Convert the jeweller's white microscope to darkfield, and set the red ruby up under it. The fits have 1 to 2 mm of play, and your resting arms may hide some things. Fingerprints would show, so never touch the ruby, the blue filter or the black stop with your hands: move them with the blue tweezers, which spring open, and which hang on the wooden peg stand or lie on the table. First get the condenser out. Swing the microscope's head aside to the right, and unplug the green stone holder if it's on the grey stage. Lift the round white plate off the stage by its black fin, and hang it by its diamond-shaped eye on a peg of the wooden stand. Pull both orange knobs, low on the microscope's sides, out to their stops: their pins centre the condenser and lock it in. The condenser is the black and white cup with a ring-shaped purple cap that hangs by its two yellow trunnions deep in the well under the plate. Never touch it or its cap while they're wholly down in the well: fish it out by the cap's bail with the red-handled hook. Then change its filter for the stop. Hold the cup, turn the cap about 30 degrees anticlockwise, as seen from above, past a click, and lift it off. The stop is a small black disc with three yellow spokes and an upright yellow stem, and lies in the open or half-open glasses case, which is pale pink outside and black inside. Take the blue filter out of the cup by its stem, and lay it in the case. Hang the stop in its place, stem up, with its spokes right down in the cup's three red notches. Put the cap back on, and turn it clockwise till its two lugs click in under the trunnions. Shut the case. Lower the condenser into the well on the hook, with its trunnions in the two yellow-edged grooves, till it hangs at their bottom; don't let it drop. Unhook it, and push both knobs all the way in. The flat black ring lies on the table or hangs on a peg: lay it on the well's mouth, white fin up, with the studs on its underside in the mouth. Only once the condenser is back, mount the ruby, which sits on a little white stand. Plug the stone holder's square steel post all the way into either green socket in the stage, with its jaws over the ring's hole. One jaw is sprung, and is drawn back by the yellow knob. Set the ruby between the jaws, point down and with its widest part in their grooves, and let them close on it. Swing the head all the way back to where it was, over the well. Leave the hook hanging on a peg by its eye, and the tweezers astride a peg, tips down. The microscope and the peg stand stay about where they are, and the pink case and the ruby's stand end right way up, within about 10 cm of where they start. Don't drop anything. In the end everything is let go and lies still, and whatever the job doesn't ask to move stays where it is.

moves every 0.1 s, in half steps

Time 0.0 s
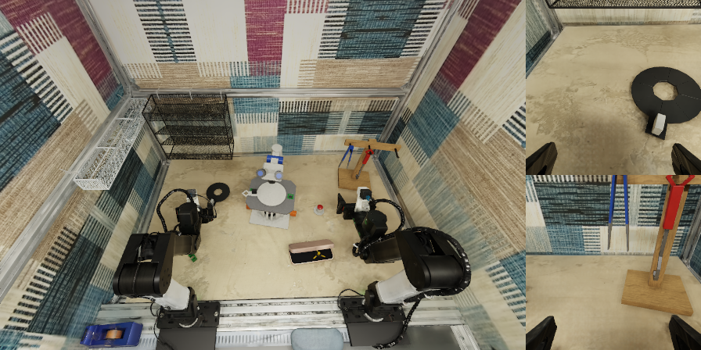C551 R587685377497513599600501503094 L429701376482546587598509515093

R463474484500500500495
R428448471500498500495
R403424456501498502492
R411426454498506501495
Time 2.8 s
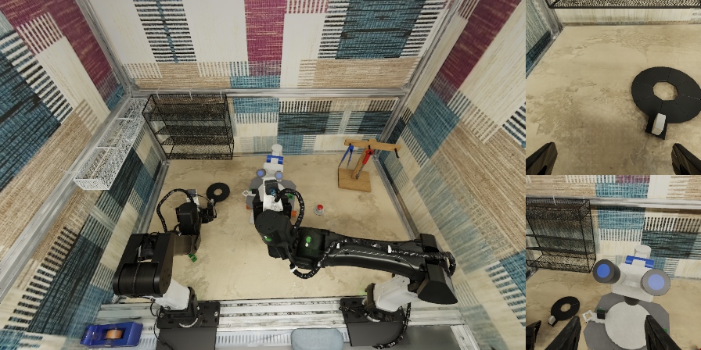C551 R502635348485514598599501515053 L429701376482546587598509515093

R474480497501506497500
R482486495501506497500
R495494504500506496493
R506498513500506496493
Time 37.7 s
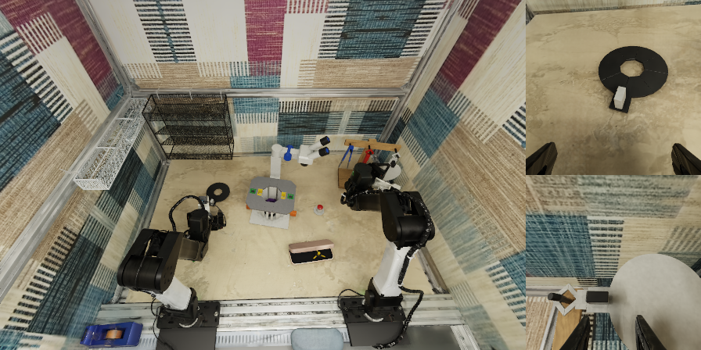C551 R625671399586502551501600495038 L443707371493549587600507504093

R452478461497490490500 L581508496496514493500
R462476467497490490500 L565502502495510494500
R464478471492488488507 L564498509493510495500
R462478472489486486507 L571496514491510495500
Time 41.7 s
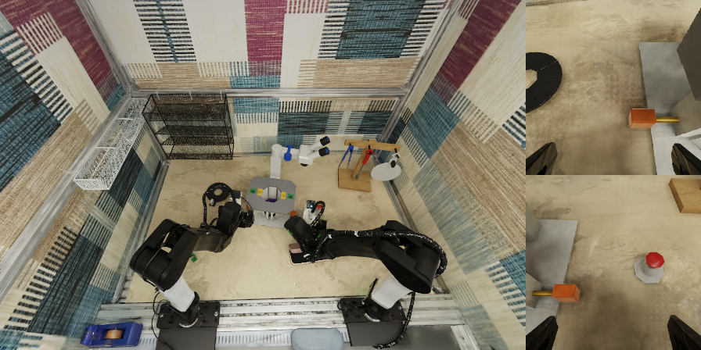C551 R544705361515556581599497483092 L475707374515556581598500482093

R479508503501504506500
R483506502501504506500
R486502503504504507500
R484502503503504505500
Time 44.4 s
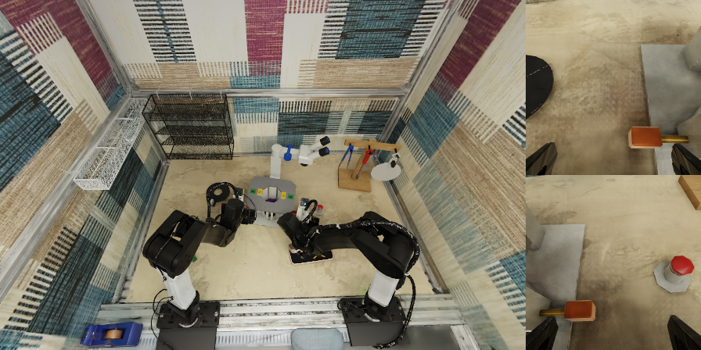C551 R540709368517554582598501479092 L477710380514556582598500483093

R494524521496494500500 L503510516
R493522521496494500500 L505512515
R492518515494494501500 L503510510
R490514512494494501500 L502506504
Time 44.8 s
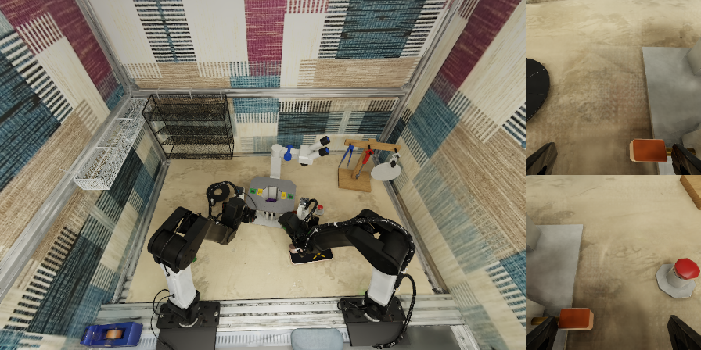C551 R540711369517554582598501479092 L477711382514556582599500483093

R491512509494494501500
R491512509494494501500
R497512508494494501500 L494504501
R504512505494494501500 L486504503
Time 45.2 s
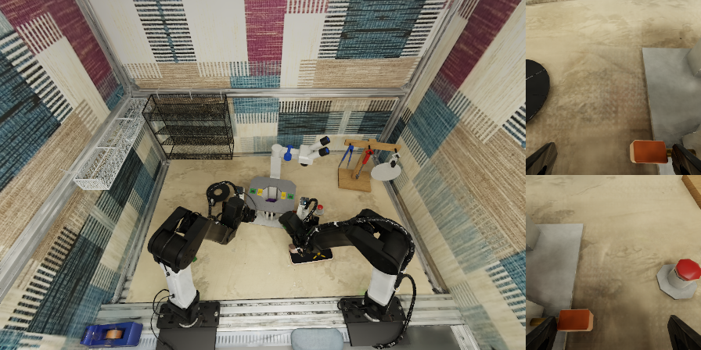C551 R540711370516555582598501480092 L477711383514556582599500483093

R512510503 L479504503
R519510498 L478504500
R518508496 L481504498
R522504494 L477504498
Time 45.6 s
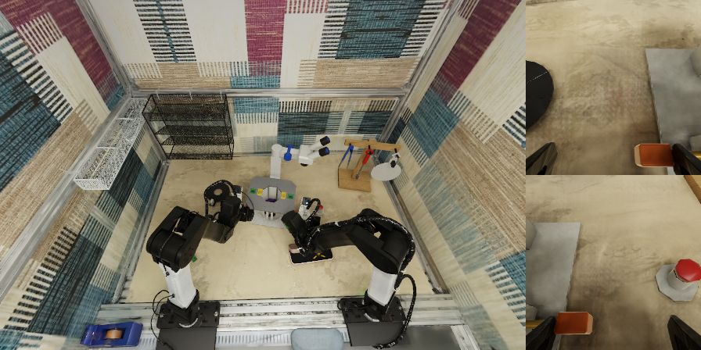C551 R542712370515555582598502481092 L475711383517556581598499481093

R522500494 L474504497
R523500493 L472504498
R523500493 L470504497
R523500493 L470504497
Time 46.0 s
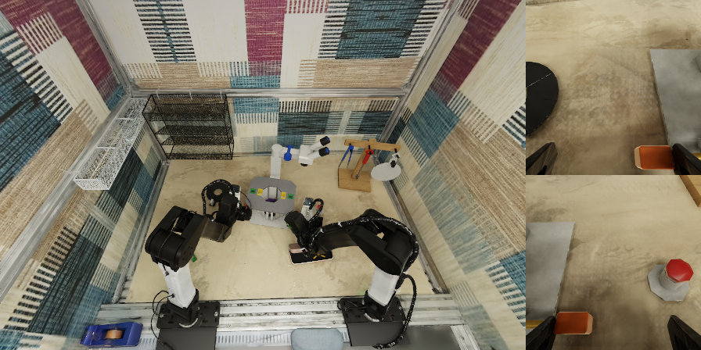C551 R544712370515555582598501481092 L473711384517556581598499480093

R522500494 L469504495
R515500495 L474504493
R512500497 L480504492
R511500495 L484504490
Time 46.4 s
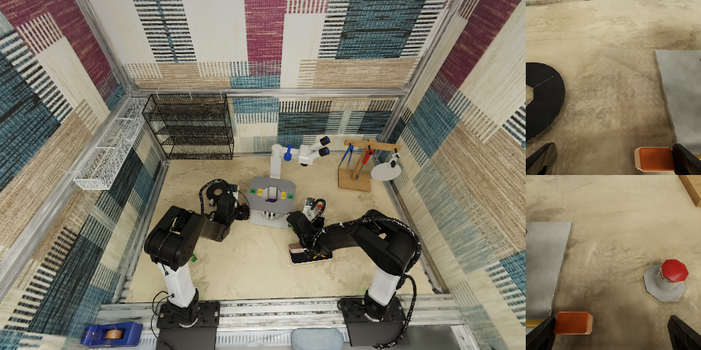C551 R545712370514555582598502482092 L471711385517556581598499481093

R511500495 L484504490
R511500495 L484504490
R511500495 L484504490
R511500495 L487504491
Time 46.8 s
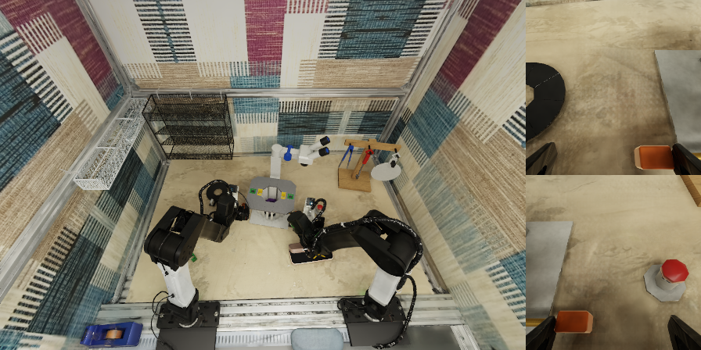C551 R545712369513556582598502483092 L471711384517555582598499480093

R510502497 L488504493
R510502497 L488504493
R510502497 L488504495
R510502497 L489504496
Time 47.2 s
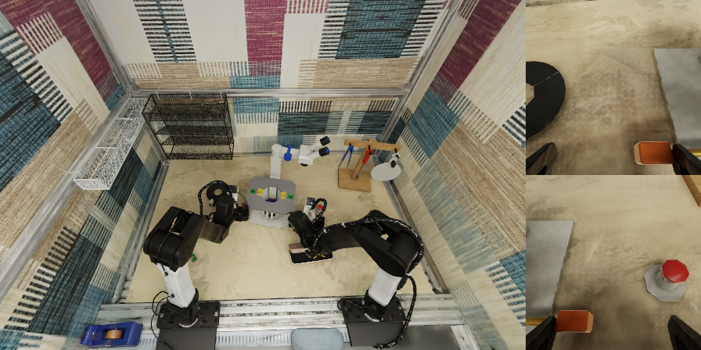C551 R545712369513556582599502483092 L471711384518555582598499480093

R510502497 L490504498
R510502497 L488504499
R510502497 L490504498
R510502497 L490504498
R499498494 L497500490
R488494490 L506496484499496503500
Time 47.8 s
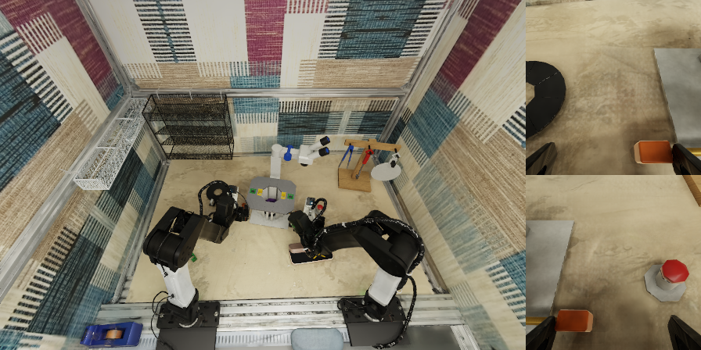C551 R545712369512557581599502483092 L471711383517555582598499480093

R487486478 L504488471
R486478467 L503482465
R485470460 L505476460
R481464460504504503500 L516470459500504496500
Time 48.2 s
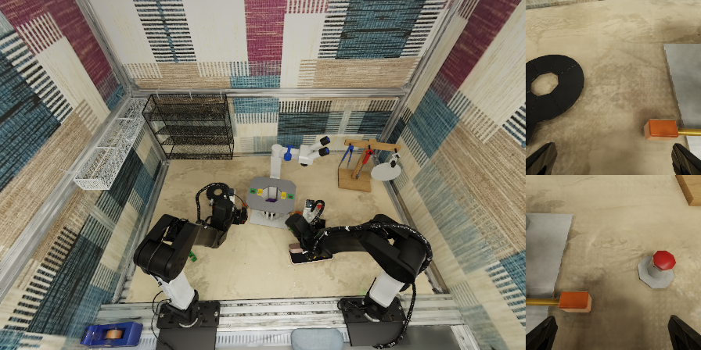C551 R545710364515558580598497483092 L467708378511555583599503485094

R481474474505504506500 L525480470499506494500
R485484487505504506500 L529492482498508492500
R486492498505502506500 L530502492496508491500
R483492502505502506500 L530506494496508491500
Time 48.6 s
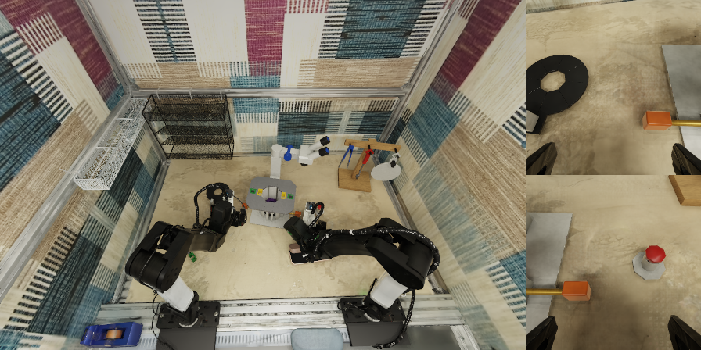C551 R545708361517558580598497481092 L466706376510555583599504485094

R481492502506500508500 L531502496497508490500
R479492503506500508500 L532500498498508492500
R480492505504500507500 L528500498498508492500
R483492506504500507500 L522500500499508494500
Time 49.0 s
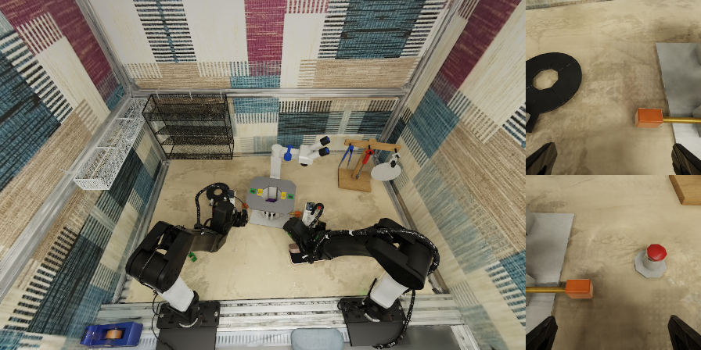C551 R544708361517557580598498481092 L469706375513556582599502484094

R486494509503500505500 L514500502500506496500
R488494508 L511498504
R492496506 L506498504
R495500503 L504498505
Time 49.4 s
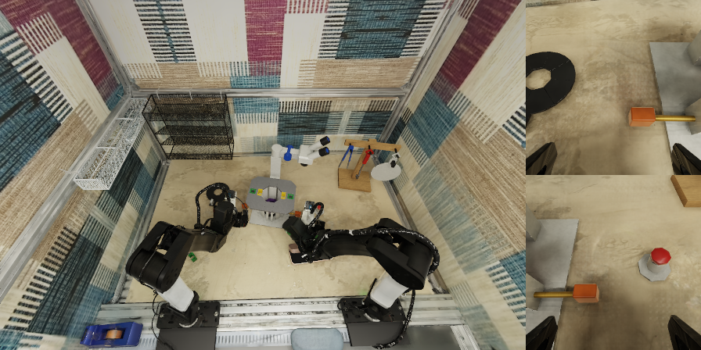C551 R543706362515556581598501481092 L470706374515556582598500482094

L503498505
R499504498 L501498506
R499504498 L500496504
L500496504
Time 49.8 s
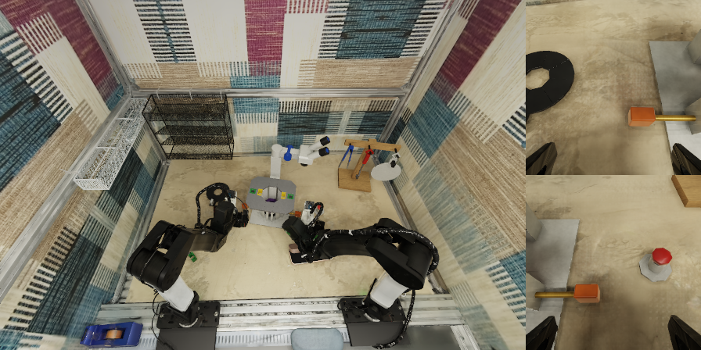C551 R543706362515556581598501481092 L470707375515556581598500482094

L500494504
L500494504
L499496503
hold
hold
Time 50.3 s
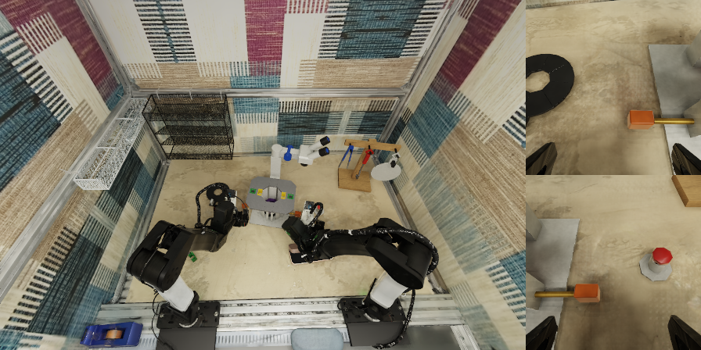C551 R543707362515556581598501481092 L470706375515555582598500482094

hold
hold
R511484486496504511495 L495490471500500500490
R523466473493508521495 L493478444500502500490
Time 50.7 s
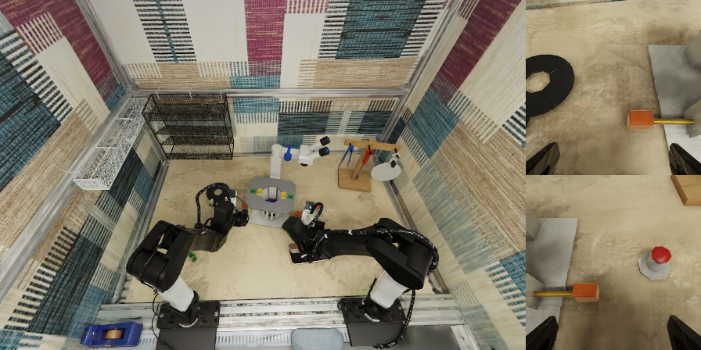C551 R543706361516557581598502480090 L470705374516555582598500481087

R528454466492510529500 L492474428500504500494
R536444456489512537494 L498480419496504502493
R546454444483512537494 L503496414493504504493
R543480448482508527500 L500512427489502505500
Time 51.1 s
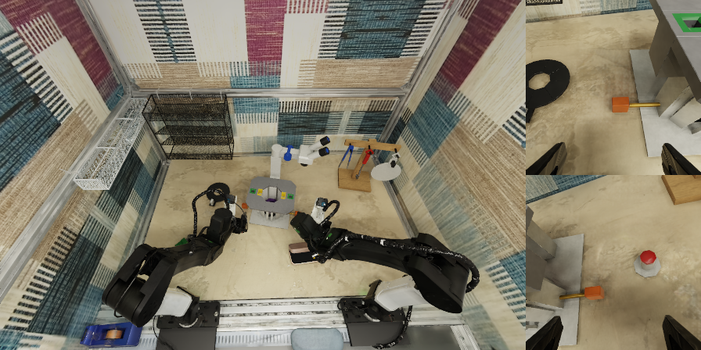C551 R546693357508559580594521475083 L473698364521551583597499476078

R544490449480508523495 L507522428489502505489
R543498450477508522495 L521528430489502505489
R541496451477508522500 L530530425489502505495
R538494455480508523500 L531528427491500504489
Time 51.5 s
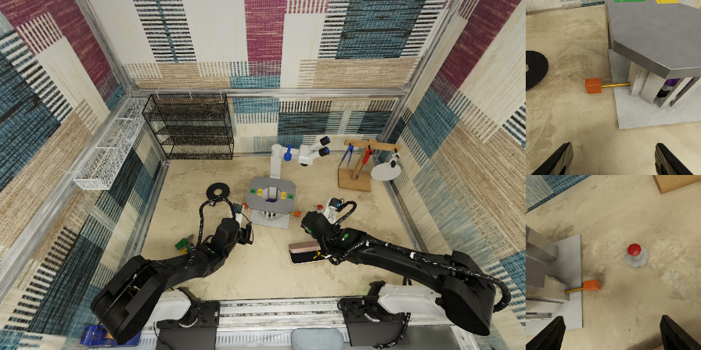C551 R551688351504564577590532469079 L481698354527552581595499469065

R532498460481506520500 L528526431493498504489
R528500462483506520500 L529526428493498504494
R521504470486504516500 L511524446494494505500
R517506472487506520491 L510522448494494505489
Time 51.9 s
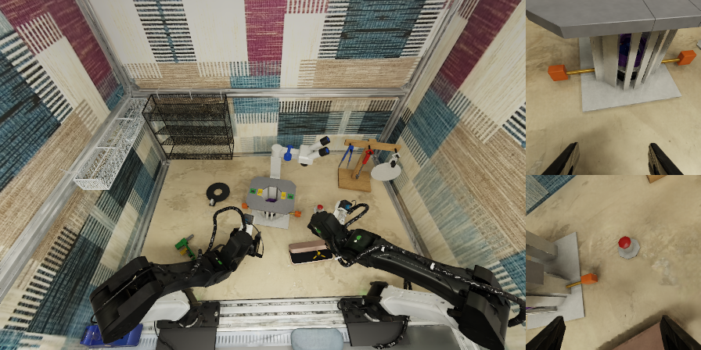C551 R554686347501568573585539464077 L490699344532553579593497464054

R518510473486506522491 L516524446495494507489
R519510471485508525495 L528524435496498506494
R518512473487506520500 L517522452496496506500
R517520472485506520495 L515520457496494506488
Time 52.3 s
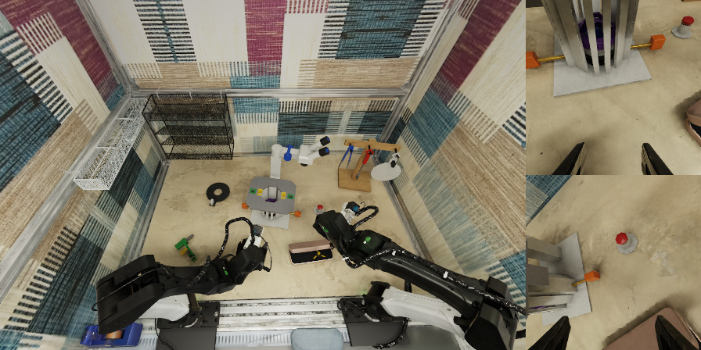C551 R556684345496570572578547459070 L498701335536554576591497459043

R518524469485506523495 L521514456498494505488
R522524467482508527500 L537512444498498505494
R515520471486504522500 L523510460501496506500
R512520470485504523494 L518510464501494506489
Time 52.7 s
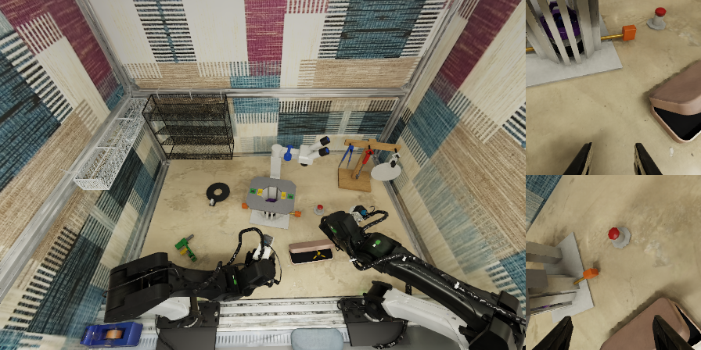C551 R559684343491572569570554453065 L506702326540554574589496455032

R513524467484506526494 L523512460502494508489
R517522467483508528500 L534512450502498508495
R516522463484508530500 L539512448502500508493
R513524463483508533500 L534512452504498507493
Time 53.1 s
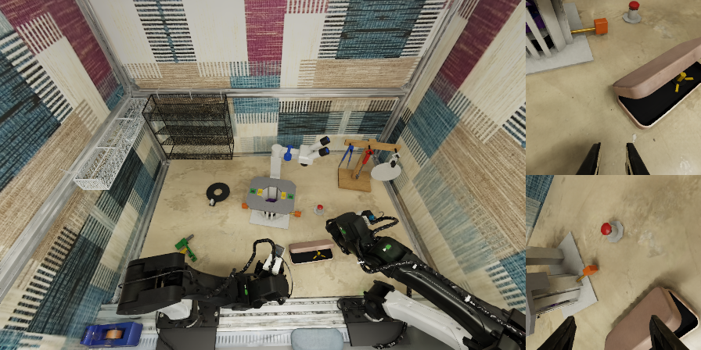C551 R562684339486573567559561446062 L516703316544555571586495450020

R507526468484504526500 L513512472504496507500
R504530467483504528492 L519512493504498509493
R500534464482504531492 L529512510506502508493
R499540461481506534491 L553510526508510507486
